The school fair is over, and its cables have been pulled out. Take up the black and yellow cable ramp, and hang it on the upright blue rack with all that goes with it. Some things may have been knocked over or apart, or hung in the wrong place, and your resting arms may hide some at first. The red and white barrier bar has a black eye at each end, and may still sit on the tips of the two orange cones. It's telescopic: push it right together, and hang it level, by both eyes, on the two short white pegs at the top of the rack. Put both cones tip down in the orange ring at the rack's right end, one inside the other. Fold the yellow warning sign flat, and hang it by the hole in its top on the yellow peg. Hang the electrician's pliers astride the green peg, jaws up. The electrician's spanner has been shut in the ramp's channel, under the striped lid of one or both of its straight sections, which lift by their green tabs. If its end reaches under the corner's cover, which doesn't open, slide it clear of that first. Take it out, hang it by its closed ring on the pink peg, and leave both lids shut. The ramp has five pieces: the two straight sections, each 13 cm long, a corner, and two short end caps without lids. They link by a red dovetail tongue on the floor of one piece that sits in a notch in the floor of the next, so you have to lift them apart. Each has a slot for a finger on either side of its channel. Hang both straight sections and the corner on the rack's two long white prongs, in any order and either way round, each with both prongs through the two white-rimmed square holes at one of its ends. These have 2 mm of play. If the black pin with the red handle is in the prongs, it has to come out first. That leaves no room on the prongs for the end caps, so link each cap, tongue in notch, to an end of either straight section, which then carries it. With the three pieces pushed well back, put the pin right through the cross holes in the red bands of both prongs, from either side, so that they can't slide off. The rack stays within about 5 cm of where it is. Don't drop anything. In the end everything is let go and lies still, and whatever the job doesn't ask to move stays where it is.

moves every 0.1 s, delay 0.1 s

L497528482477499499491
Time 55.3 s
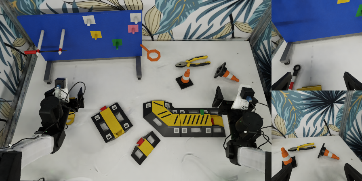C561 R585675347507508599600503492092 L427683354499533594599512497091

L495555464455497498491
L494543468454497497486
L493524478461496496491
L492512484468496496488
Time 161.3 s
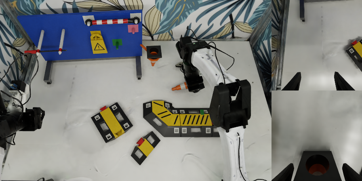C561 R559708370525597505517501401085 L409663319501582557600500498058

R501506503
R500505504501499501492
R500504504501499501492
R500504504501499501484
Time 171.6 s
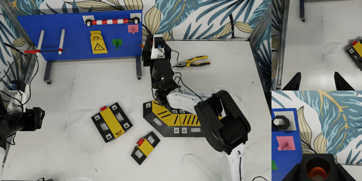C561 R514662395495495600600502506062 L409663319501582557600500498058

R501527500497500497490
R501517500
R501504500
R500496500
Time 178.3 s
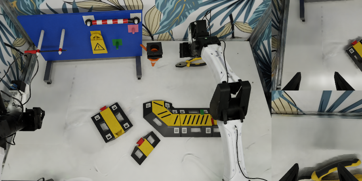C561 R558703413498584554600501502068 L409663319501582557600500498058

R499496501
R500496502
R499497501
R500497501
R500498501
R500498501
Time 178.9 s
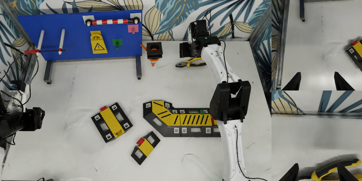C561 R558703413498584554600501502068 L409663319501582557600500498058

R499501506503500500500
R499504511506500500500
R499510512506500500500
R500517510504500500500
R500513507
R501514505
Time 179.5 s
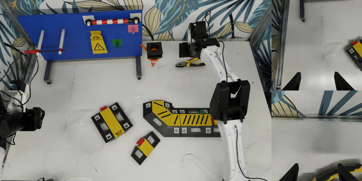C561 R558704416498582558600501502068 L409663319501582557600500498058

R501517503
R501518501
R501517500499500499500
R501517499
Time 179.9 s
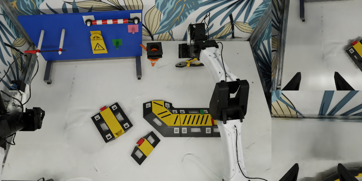C561 R558707416498582558600501502068 L409663319501582557600500498058

R502516498498500499500
R502517498
R502515498
R502514498
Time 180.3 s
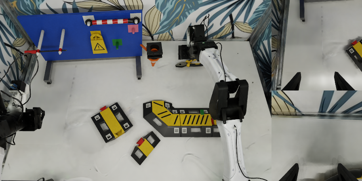C561 R558709416498582557600501502068 L409663319501582557600500498058

R502512499
R502510499
R501509500
R502509499
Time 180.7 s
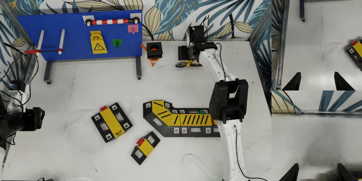C561 R558710415498582557600501502068 L409663319501582557600500498058

R501507500
R501505500
R501503500
R501502499
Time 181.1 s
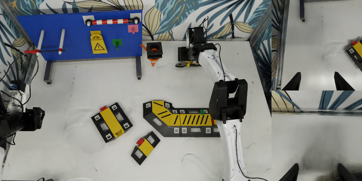C561 R558712415498582557600501503068 L409663319501582557600500498058

R501502499
R501501498
R501501498
R501501498
R501501498
R501501498
R501501498
R501501498
R500500498
R500500498
R499500497
R498499496
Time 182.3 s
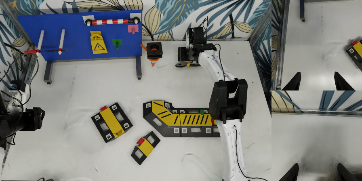C561 R558712416498582557600501503068 L409663319501582557600500498058

R498500494
R498499493
R498498491
R498498489
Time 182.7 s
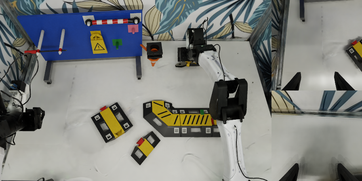C561 R558712416498581559600501503068 L409663319501582557600500498058

R498498488
R498499487497500500500
R498499486496500500500
R498499485496500500500
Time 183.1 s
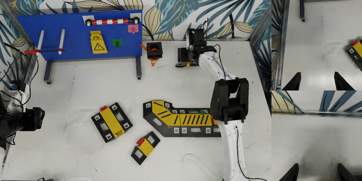C561 R558712416497580561600500504068 L409663319501582557600500498058

R498499485496501500500
R498500484495501500500
R497501483495501501500
R497501483494501501500
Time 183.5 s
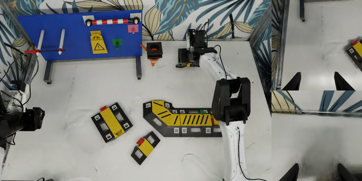C561 R558711415497579562600500504068 L409663319501582557600500498058

R498501481494503501500
R499501481494504501500
R499501476493506501500
R499502473492508501500
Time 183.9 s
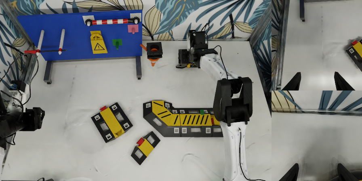C561 R558711413497579562600501503068 L409663319501582557600500498058

R500503470492509501500
R500505469491510500500
R499506466491510500500
R498507465490511500500
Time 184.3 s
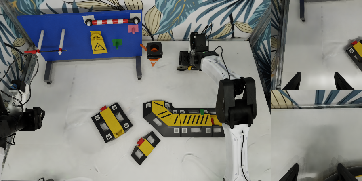C561 R559710408501579561600502496068 L409663319501582557600500498058

R497508461489511501500
R496509459489512501500
R495510455488512502500
R495511453487512502500
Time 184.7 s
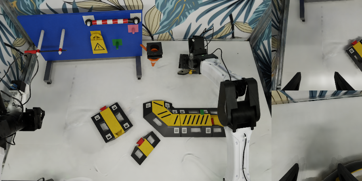C561 R559710401506581559599503487068 L409663319501582557600500498058

R494512453487512502500
R494513455487511501500
R494513458487509501500
R495514463487507500500
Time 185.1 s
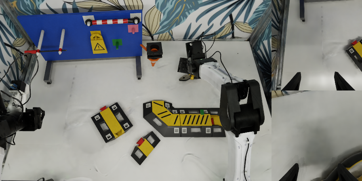C561 R558709394509582556598504478068 L409663319501582557600500498058

R495514464487505500500
R494514465487504500500
R494515463487503500500
R493515464487502500500
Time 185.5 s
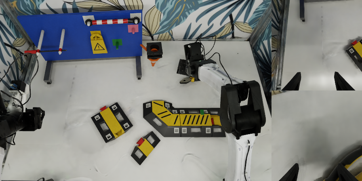C561 R557709391510583555597505475068 L409663319501582557600500498058

R493515464486501499500
R493515464486501499500
R494515467487501499500
R495515468487501500500
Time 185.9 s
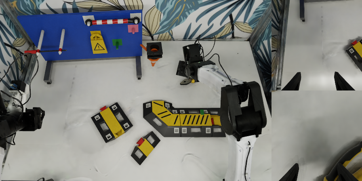C561 R557709389512583554596504474068 L409663319501582557600500498058

R496515472488501500500
R496515473488500500500
R496515473488500500500
R496515473488500500500
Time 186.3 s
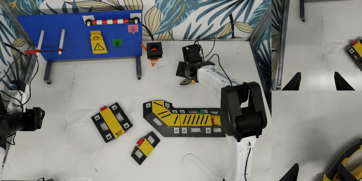C561 R557709388512583554596503474068 L409663319501582557600500498058

R496515475488500500500
R497514478489500500500
R497508488494500501500
R497508488494499501500
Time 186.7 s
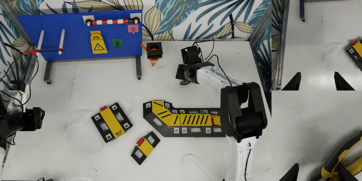C561 R556710385513586550596501473067 L409663319501582557600500498058

R497508488494499501500
R497507488494499501500
R497507489494499501500
R497507490494499501500
R497507491495499500500
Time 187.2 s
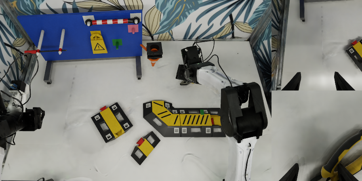C561 R556710384513586549596501472067 L409663319501582557600500498058

R497507492496499500500
R497507493496499500500
R498507493496499500500
R498507493496499500500
R497507493496499500500
R497507493496499500500
R497507493496499500500
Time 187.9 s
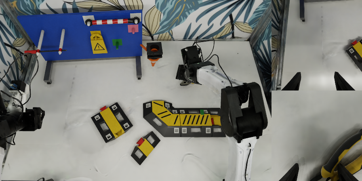C561 R556710384513587548596501472067 L409663319501582557600500498058

R498507493496499500500
R498507493496499500500
R498507493497499500500
R500503491495499500500
R502498490493499500500
R503492487491497499500
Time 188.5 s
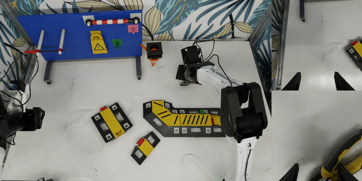C561 R556710383513588547596501472067 L409663319501582557600500498058

R504486487490495497500
R504476492492483493500
R504466497494471488500
R508465504496462485500
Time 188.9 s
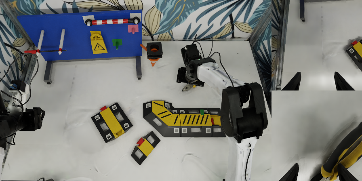C561 R556710375511594532599494484067 L409663319501582557600500498058

R511463511498457483500
R514461519500454482500
R516458531504452483500
R515460536506451484500
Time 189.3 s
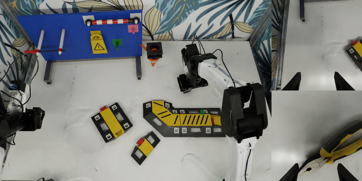C561 R557707368511598517595485528067 L409663319501582557600500498058

R514468535505451485500
R511476532503450486500
R509481531502449487500
R509483530501448488500
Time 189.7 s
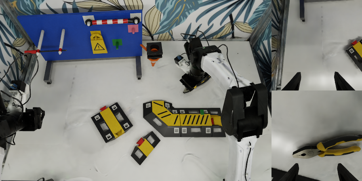C561 R559703368512599511571484569067 L409663319501582557600500498058

R509484530501448489500
R509484530500448490500
R510485530500448490500
R509486529499448491500
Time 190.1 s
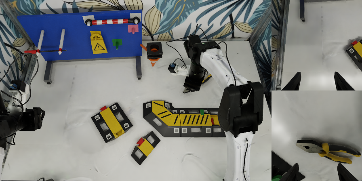C561 R559702368513599504530493595067 L409663319501582557600500498058

R508488528499448491500
R507488529500450491500
R507489530501452491500
R506489535505463492500
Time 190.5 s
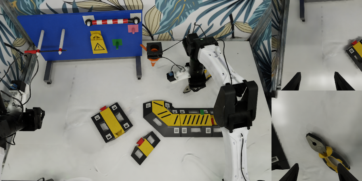C561 R559702367515599496486506599067 L409663319501582557600500498058

R505490538509473494500
R504490536512482495500
R505489533513488496500
R506488532514492496500
